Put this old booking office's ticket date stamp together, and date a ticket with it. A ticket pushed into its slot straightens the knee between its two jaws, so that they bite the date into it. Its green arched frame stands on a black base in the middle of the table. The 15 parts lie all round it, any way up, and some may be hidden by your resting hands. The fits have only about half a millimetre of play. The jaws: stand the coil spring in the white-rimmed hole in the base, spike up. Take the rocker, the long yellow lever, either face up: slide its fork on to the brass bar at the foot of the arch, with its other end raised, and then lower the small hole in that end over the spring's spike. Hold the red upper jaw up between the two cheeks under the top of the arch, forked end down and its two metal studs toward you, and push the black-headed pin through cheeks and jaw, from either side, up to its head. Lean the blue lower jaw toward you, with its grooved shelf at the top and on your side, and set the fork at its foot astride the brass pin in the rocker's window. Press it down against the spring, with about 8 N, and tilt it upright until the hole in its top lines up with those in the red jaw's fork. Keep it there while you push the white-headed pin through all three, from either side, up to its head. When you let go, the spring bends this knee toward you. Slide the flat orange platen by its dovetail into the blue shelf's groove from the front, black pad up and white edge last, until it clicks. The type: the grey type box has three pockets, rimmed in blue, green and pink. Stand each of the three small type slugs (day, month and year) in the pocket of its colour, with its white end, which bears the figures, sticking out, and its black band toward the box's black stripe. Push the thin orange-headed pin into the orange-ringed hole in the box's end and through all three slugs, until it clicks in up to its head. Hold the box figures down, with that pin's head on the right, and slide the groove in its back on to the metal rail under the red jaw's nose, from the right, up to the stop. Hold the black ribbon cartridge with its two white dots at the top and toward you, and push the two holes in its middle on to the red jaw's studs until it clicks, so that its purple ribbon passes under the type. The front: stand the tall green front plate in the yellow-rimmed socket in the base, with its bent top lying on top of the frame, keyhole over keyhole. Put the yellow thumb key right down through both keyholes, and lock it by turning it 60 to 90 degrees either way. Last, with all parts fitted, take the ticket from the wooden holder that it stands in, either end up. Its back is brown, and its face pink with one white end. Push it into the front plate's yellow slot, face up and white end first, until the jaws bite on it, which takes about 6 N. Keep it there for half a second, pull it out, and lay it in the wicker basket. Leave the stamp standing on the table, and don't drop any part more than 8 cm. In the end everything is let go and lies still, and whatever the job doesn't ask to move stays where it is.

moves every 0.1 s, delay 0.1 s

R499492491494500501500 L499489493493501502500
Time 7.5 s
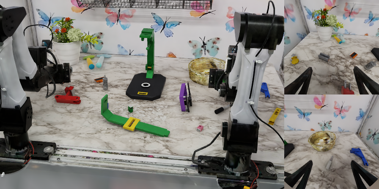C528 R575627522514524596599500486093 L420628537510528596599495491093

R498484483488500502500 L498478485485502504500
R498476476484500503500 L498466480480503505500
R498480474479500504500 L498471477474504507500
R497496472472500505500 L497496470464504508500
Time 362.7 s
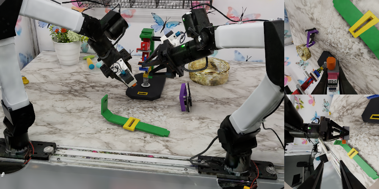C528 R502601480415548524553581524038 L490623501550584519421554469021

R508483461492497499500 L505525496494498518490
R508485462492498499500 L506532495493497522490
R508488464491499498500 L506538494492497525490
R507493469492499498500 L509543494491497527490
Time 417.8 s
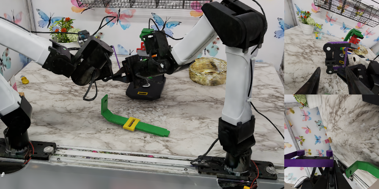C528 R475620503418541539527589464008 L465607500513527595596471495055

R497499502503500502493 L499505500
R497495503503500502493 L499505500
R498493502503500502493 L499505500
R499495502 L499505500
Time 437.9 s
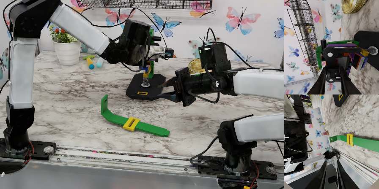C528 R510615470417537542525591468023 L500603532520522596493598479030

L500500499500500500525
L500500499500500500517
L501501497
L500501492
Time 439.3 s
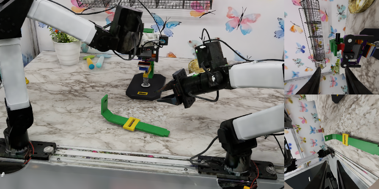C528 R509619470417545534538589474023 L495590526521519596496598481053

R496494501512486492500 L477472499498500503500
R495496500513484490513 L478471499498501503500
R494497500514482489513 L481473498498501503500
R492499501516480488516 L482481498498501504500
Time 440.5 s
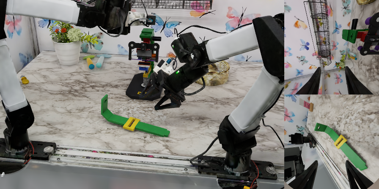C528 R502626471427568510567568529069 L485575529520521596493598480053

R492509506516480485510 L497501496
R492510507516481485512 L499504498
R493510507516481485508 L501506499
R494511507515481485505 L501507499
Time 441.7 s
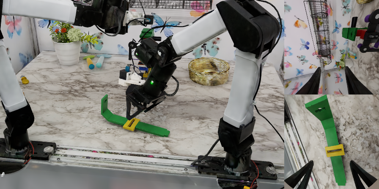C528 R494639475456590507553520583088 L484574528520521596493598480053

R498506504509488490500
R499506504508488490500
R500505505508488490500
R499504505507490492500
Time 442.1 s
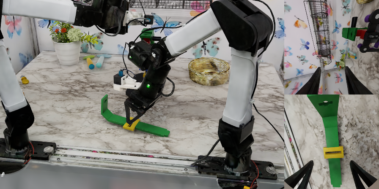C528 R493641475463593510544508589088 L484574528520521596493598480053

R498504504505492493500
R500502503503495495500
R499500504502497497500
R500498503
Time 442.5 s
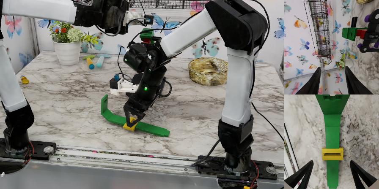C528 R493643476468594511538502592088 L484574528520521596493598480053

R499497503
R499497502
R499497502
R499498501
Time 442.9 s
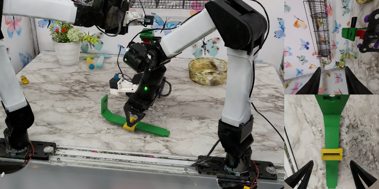C528 R492643476468594512537501593088 L484575528520522596493598479053

hold
R502501499
R502501499
hold
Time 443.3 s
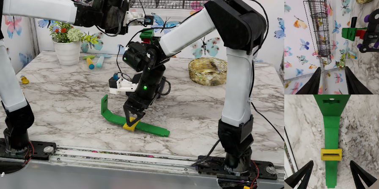C528 R492643477469594512537500593088 L484575528520522596493598479053

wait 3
R498504501
R496508501
R495511502
R493512503
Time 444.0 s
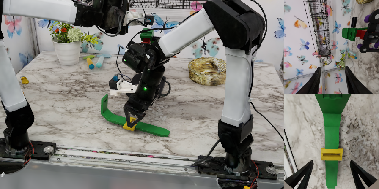C528 R493644476470595511537501593088 L484575528520521596493598480053

R493511503
R494511503
R495509502
R496510501
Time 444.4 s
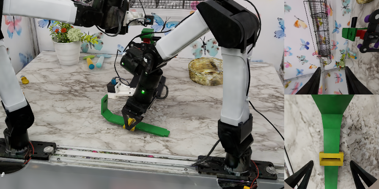C528 R491647477470595511536501593088 L484575528520521596493598480053

R497511500
R498510499
R499510499
R500510498
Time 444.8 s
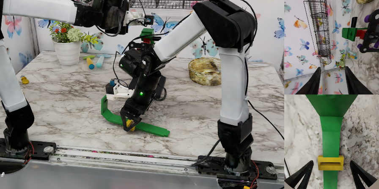C528 R490648478469594512536500593088 L484575528520521596493598480053

R501510498
R502509497
R502507497
R502506497
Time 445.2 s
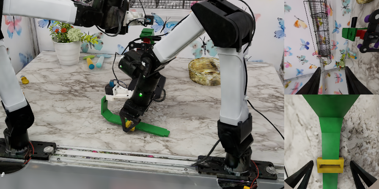C528 R489649478469594512536500593088 L484575528520521596493598480053

R502507496
R502506496
R502506497
R502503499
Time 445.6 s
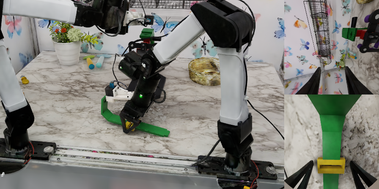C528 R489650478469594512536500593088 L484575528520521596493598480053

hold
hold
hold
hold
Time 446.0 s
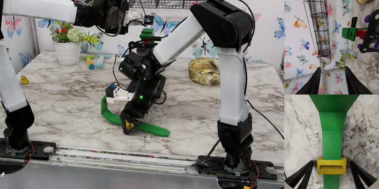C528 R489651477469594512536500593088 L484575528520521596493598480053

R501500500500501499461
R500500500500501499461
R500500500500500499479
R500500500500500500490
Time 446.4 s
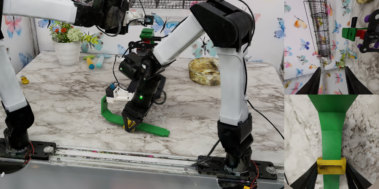C528 R490651478469594512537500593060 L484575528520521596493598480053

R500500499500500500490
R500500500500500500490
R500496500
R500493499
R500484500
R500476499
R500471500
R497468502
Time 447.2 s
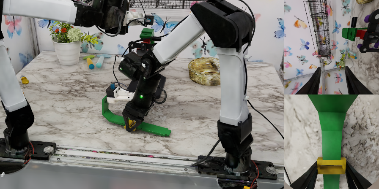C528 R491650477471595511537501593060 L484575528520521596493598480053

R495472503502500503490
R495479503502500503490
R496484502502500502490
R495485503502499503490
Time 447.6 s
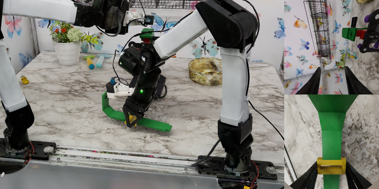C528 R491646477472596510538501593060 L484575528520521596493598480053

R493484504502499504490
R492484505503499504490
R493485504503499504490
R495490503502499503490
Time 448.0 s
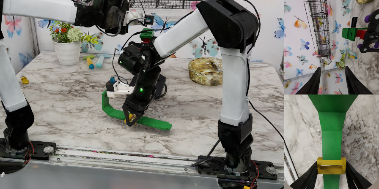C528 R491644477472595511538500593060 L484575528520521596493598480053

R498496500
hold
hold
hold
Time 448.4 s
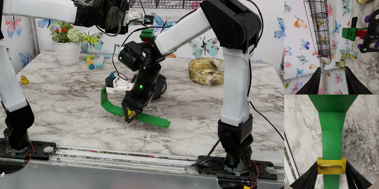C528 R490642478470594513538500593060 L484575528520521596493598480053

hold
R500496488 L501499495498502496500
R500490476 L502498490496505493500
R504482467 L500498487493507489500
R512479463 L497497484492509487500
R520481464498504497490 L495497482491510486500
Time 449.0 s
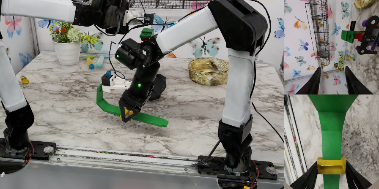C528 R487637471466593512533500594060 L485574526525523594498597477053

R520492475498505495490 L496502486493507490500
R526491483497505496490 L496511486491507492500
R532488488497505496490 L496519487489508492500
R536482488498504497490 L494520485487509492500
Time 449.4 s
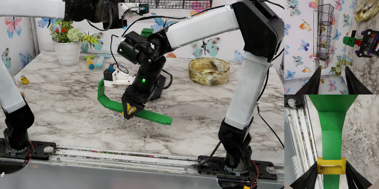C528 R490629463465593512533501594060 L485570522536523591509596472053

R537478495496501505490 L493518482485511488500
R537480501494498512490 L494517480484513485500
R537484509493494516490 L495522478482514484500
R533485509493489519490 L497526478480515484500
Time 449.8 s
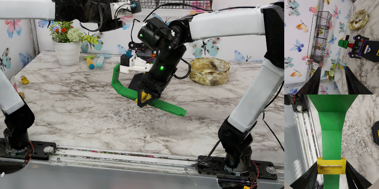C528 R501618464456589513537505593060 L482572519547527584518590461053

R525487512493486521490 L499528477479515484500
R520488514493483523490 L499529477478515484500
R513489517493482526490 L500530476477516484505
R507488522494481528490 L500529477477516484505
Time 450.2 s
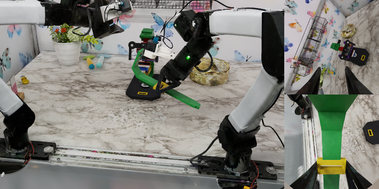C528 R512614472440580506532517593060 L481577514561531573527578444054

R499488527496482529490 L502529477477516485500
R495489531497484529490 L503527477477516485500
R493491518498488522490 L504519480483513488500
R489496517499492516490 L504518481483513488500
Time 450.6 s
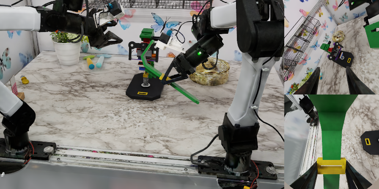C528 R515613484423564494515527595060 L480584510573535558529561426057

R485500517499494510490 L504518480482513487500
R484503519498496507490 L503522480478514486500
R485507518497498506490 L504524479477515486500
R490505508497499505490 L506523479476516486500
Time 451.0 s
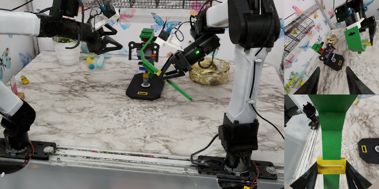C528 R512614491419558491508527596060 L480589507583535545528544414057

R493501504497500504490 L508524479475516487500
R495499501497500504490 L509525479475516488500
R495499500496500504490 L509523479475516488500
R496500499496500504490 L509521480475516489500
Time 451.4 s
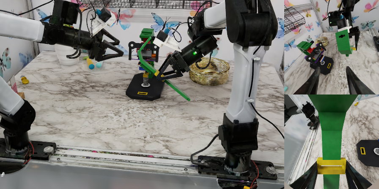C528 R511614493419558491507525597060 L482595504591532527521520404057

R496500499496500504490 L510520480474517489500
R497500499496500503490 L511517480475516490500
R498500499497500502490 L511515480477515492500
L508511482481513493500
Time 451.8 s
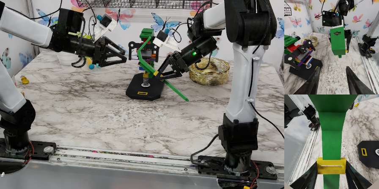C528 R510614493418556490506528596060 L486601501596527508509495401057

L507508484485511494500
L506508485487510496500
L505509485488509497500
L502508487490507498500
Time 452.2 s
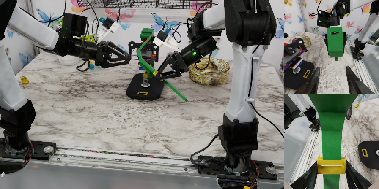C528 R509614493417555489506528596060 L489602500598522496501481402057

L503508488492506499500
L504508488494505499500
L505510488495504500500
L503509489495504500500
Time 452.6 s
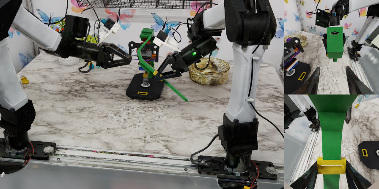C528 R509614493417555489506529596060 L490603499598519492497476403057

L501509490496503501500
L499510491496502501500
L499510490496502501500
L499510490496503501500
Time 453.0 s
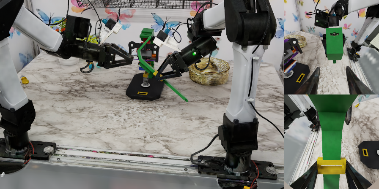C528 R510614492417555489506529595060 L491602499598518492496476403057

L498511490496503502500
L498509492497502502500
L499506494498502501500
L499505496
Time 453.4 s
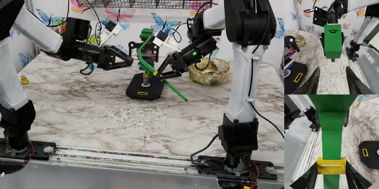C528 R510614492417555489506529595060 L491604497598518490495474404057

L499503498
L500502499
hold
hold
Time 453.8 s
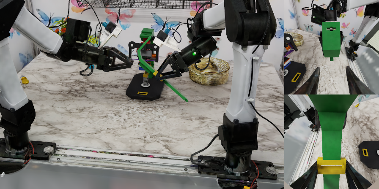C528 R510614492417555489506529595060 L491605496598519488494473404057

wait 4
L508502499500499500500
L516503498500498499500
L521503499
L521500504501496498500
L519496508502496498500
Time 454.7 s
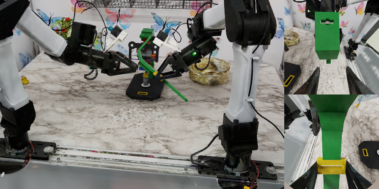C528 R510614492417555489506529595060 L495608493597520485492470405058

L518494509503496497500
L517491509504496497500
L517487510505496496500
L517485511505496496500
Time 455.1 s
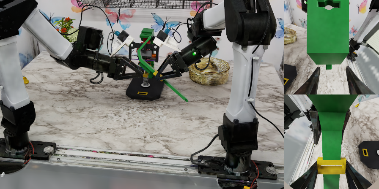C528 R510614492417555489506529595060 L499611492597521485493469405058

L516485511504496496500
L513486510504496496500
L512487510504496496500
L512487510504496496500
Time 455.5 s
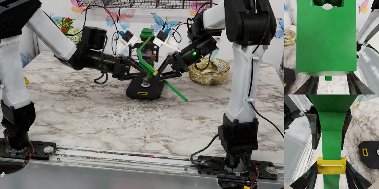C528 R510614492417555489506529595060 L503611492597521486493469405058

L511487510504497496500
L511486510504497496500
L511485510504497496500
L510485509504497496500
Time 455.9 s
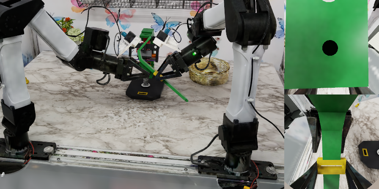C528 R510614492417555489506529595060 L505612492597521487493469405058

L508486509504497496500
L506486509504497496500
L505486510503497496500
L505486509503497496500
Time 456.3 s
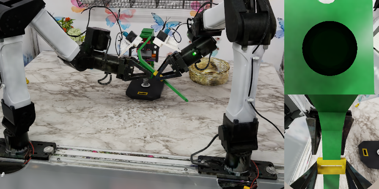C528 R510614492417555489506529595060 L506611492597521487493470405058

L505487509503497496500
L504488508503498497500
L503492505502499498500
L502496503
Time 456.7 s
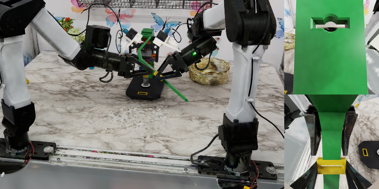C528 R510614492417555489506529595060 L507608494598518489494472404058

hold
hold
hold
hold
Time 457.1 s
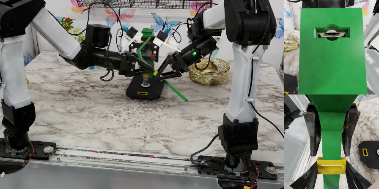C528 R510614492417555489506529595060 L507608494598518489494473404058

hold
L499500500500500500467
L499500500500500500467
L499501500500500500482
L499501500500500500490
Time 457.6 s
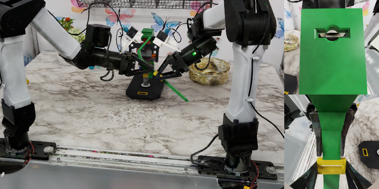C528 R510614492417555489506529595060 L507608494598518489495473404036

L499500500500500500490
L500501499500500500490
R500500500500500500515
R500500500500500500515
R500500500500500500512
